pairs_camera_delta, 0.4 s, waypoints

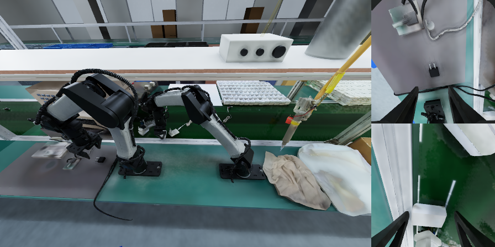R -150 59 741, 0 72 69, -10 -69 72, 83. L -446 137 559, -9 71 70, 29 -65 70, 56. Camera 559, -2 -73 -69

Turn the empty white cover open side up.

R: position x=+11 y=+5 z=-5 rotation rx=-0.3 ry=+5.7 rz=+1.4 grip=-1 | L: position x=+0 y=+0 z=+0 rotation rx=+0.0 ry=+0.1 rz=-0.1 grip=+1
